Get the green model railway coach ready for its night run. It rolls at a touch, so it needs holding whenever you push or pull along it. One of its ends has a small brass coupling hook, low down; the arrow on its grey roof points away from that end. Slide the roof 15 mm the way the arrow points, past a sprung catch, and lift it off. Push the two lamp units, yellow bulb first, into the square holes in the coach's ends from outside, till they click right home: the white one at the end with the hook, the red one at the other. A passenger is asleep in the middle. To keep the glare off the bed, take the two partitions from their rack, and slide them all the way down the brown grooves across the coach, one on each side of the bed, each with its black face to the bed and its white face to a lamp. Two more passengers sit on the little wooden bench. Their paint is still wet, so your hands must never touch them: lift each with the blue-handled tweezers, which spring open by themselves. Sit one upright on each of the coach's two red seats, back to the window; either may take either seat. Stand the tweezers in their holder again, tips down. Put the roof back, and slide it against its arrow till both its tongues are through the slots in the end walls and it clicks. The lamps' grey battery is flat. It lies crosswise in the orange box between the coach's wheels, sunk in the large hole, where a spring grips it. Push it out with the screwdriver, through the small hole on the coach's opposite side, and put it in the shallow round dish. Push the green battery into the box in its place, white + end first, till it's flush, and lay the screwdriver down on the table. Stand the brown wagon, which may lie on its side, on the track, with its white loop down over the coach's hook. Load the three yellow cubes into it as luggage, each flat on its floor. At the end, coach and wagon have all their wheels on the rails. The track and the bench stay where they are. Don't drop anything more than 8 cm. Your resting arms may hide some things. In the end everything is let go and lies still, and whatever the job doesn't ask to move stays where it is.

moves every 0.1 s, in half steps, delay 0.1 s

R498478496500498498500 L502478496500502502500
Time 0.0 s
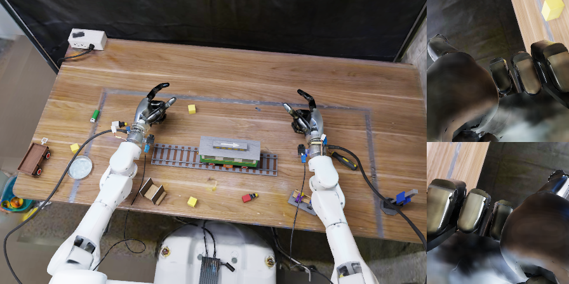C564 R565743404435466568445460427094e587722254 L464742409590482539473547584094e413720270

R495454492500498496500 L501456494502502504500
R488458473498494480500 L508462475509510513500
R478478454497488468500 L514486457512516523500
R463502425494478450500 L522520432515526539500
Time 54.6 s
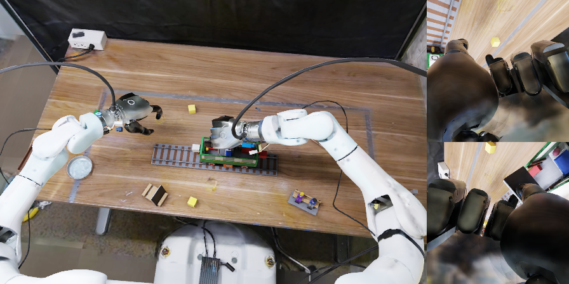C564 R505739364486597521598516491002e602687288 L450742381523597510534483592037e380689269

R501518492496500498500
R502514496492500499500
R502512502488500501500
R501508506488500501500
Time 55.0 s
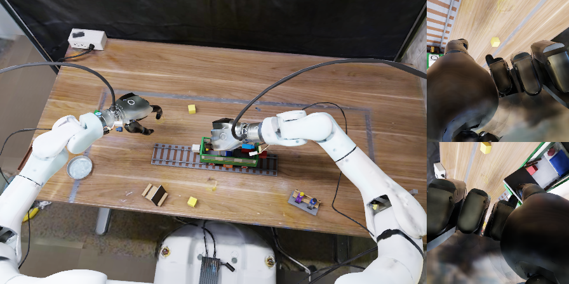C564 R505741363486598516598516490002e601687289 L450742381523597510534483592037e380689269

R501506508488500501500
R501506508488500501500
R501504508488500501500
R500504504492500499500
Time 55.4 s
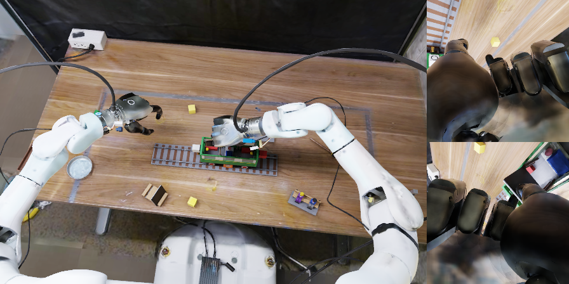C564 R506743365485598508598516488002e598686292 L450742381523597510534483592037e380689269

R498500502
hold
hold
hold
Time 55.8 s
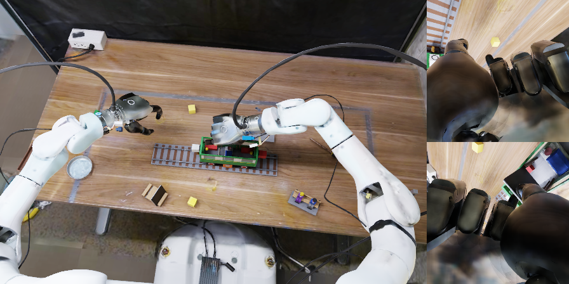C564 R505742365485599507598516488002e597685294 L450742381523597510534483592037e380689269

hold
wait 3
R500514500
R500528498502502500500
R500540498
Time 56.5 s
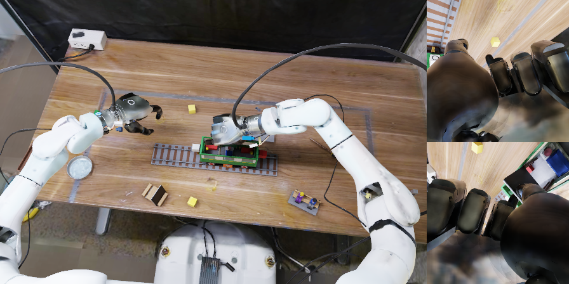C564 R505744366486599508598515488002e597686293 L450742381523597510534483592037e380689269

R499540494
R502536496
R500526498
R500522498
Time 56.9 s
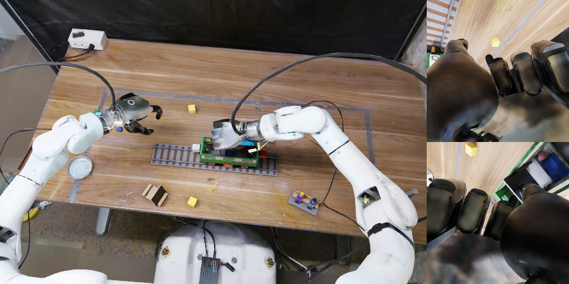C564 R506751365486599508598515488002e597688292 L450742381523597510534483592037e380689269

R498518498
R498518498
R498518498
R498518498
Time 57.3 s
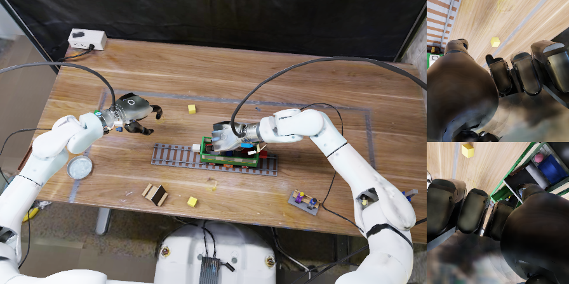C564 R506754365486599508598515488002e596689291 L450742381523597510534483592037e380689269

R498514498
R498508498
R498504498
hold
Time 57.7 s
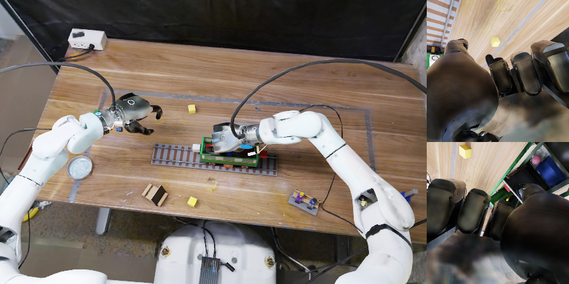C564 R505756365486599508598515487002e596690291 L450742381523597510534483592037e380689269

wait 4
R500500500500500500522
R500500500500500500522
R500500500500500500514
hold
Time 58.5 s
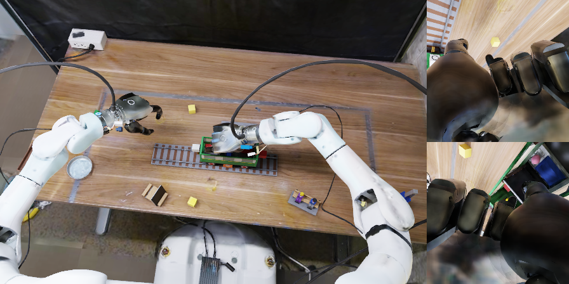C564 R505756365485599508598515487019e596690291 L450742381523597510534483592037e380689269

hold
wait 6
R500484500 L500480498
R500468500 L500460496500498498500
R502458502 L500462482503486492500
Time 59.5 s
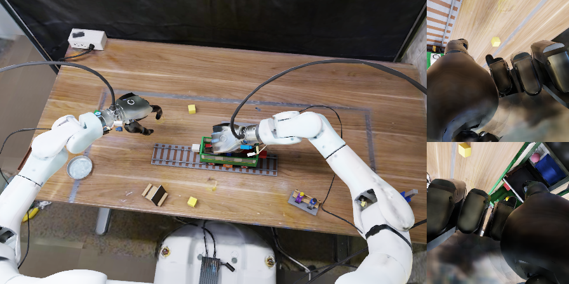C564 R505754364485599507598516487019e596689291 L450739381523597509533483593037e379688266

R505458508 L501482466505476488500
R510454505 L504518427504464480500e486520381
R514448501 L506536405504454472500e503552349
R540458493510502497500 L505546389503446466500
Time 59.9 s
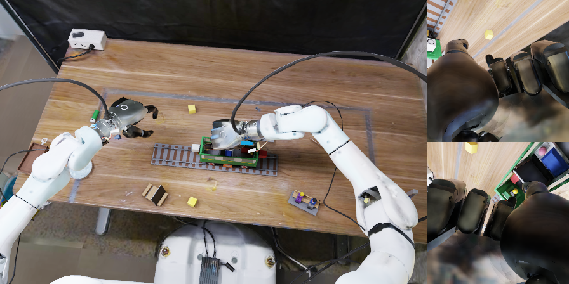C564 R505745364485599507598516487019e599687290 L450737373533592522507474596037e378690249

R563476485515504493500 L504546385503444466500
R602496467519508488500 L510538403501454470500
R624504453523510488500 L513530423500466476500
R638506446525510486500 L512524435500470478500
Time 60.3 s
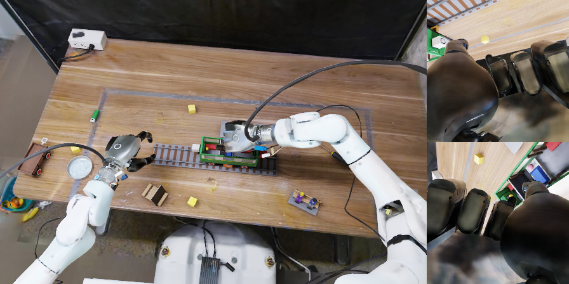C564 R521741360490597521598513486019e611683277 L450744356540583538470473591037e387701222

R641510440523510486500 L511524437502468478500
R641510438523510486500 L511532421504456472495
R643512436523510484500 L514538406503448466495
R647516433523510482500 L521544396501446462500
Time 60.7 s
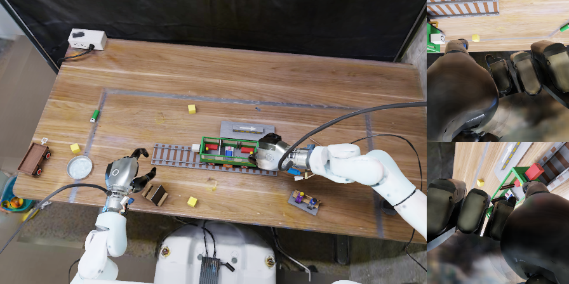C564 R547740351499592539598509480019e625673254 L449748343540574554439477576035e400706205

R592518448513504487500e503490389 L518530434500470476500
R609514436519506486500e487578345 L517530436500470478500
R648508427527510484500e471608298 L504520448504468482489
R693510413531516483500e457610257 L513530443498472480489
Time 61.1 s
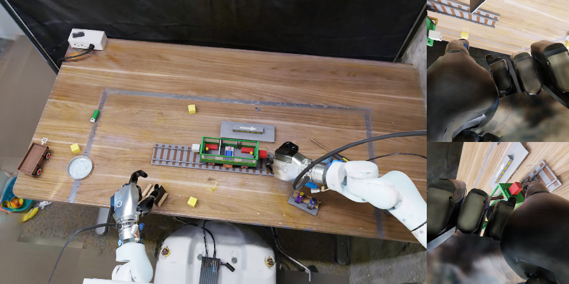C564 R553741347502588548598506484019e626673237 L451752330536566566419486557028e417707191

R744512401534524479500e441588228 L507516469499486490500
R782520390536532475500e428554219 L507508487500496496500
R793524379546536478500e402532217
R774524374553536483500e384520249
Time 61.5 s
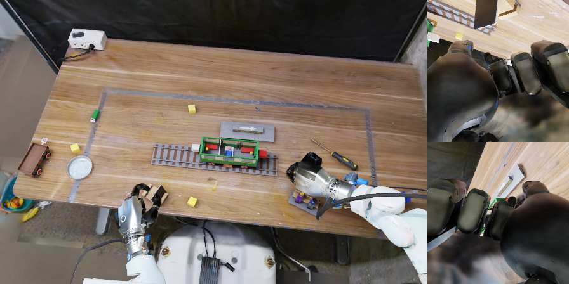C564 R580738341511572569597506478019e617686209 L452754326535564568416490553023e424706187

R724526374560532493500e376526314
R664524400562526503500e393548403
R636516426548518500508
R637518438532516493508
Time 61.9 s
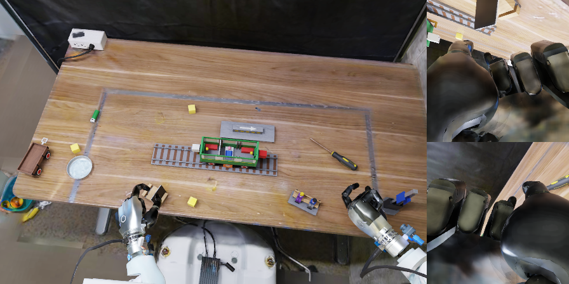C564 R616740322525540588593514467022e603691183 L452754326535564568415490553023e424706187

R634510452503514484500e528470504
R627508459482510477500e562418499
R590518468476504478500
R560534475479502484500
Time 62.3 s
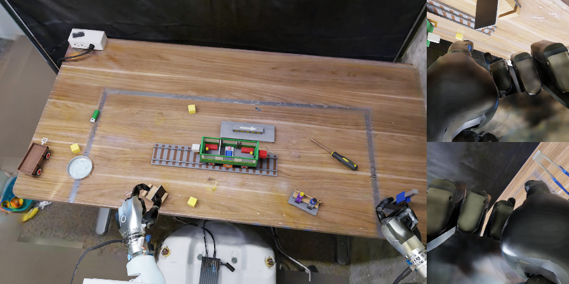C564 R639742313536539585592501460026e605688183 L452754326535564568415490553023e424706187

R529548487489502493514e528476518
R514550497496500496514e526490528
R498540498496498500508
R498518500
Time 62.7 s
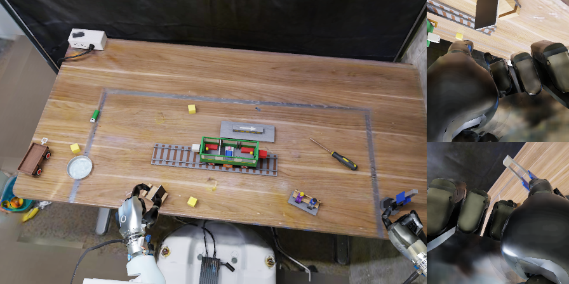C564 R643752311538543582591496459038e609684186 L452754326535564568415490553023e424706187

R501498506
R501496506
R500496504
R500496504
R500496504
hold
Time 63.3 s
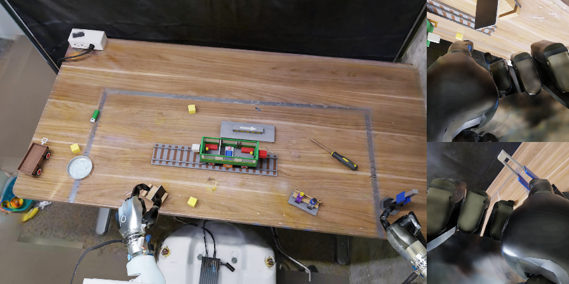C564 R643752311538543582591496459039e610684186 L452754326535564568415490553023e424706187

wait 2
L501520508500498498500
L503536514
L501538516498498498500
L501524512
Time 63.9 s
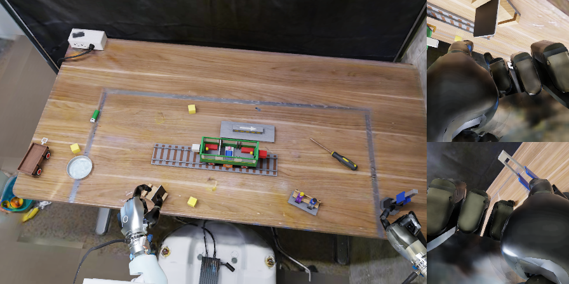C564 R643751311538543582591496460039e610684186 L453760328535564568415492552023e425708189

L501518510
L501518510
L499518510500498500500
L499514508
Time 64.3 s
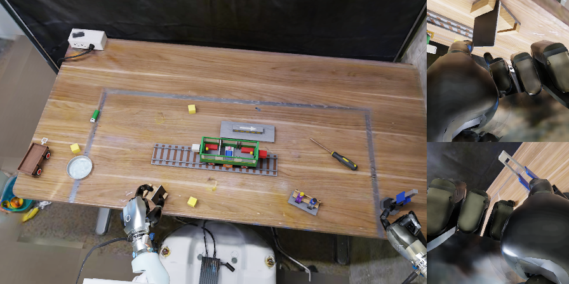C564 R643751312538543582591496460039e610684186 L453764329535565568414493551023e426710191

L499512508
L501512508
L501514508500498500500
L499510506
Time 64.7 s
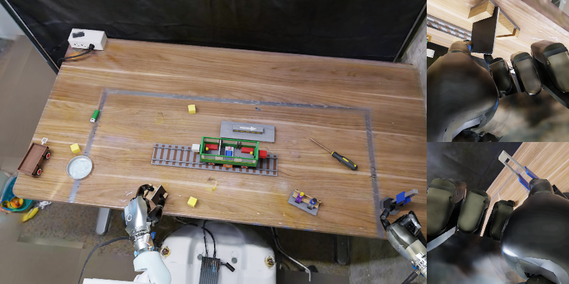C564 R643751312538543582591496460039e610684186 L453767330534565568414493550023e427711192

L500504504
hold
L500498502502500500478
L500498502502500500478
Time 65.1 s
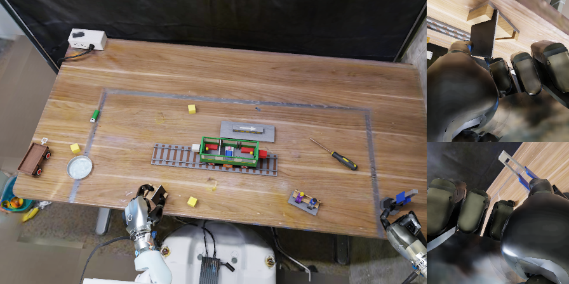C564 R643751312538543582591496460039e610684186 L453767330534564568414493550004e428712193

hold
hold
hold
hold
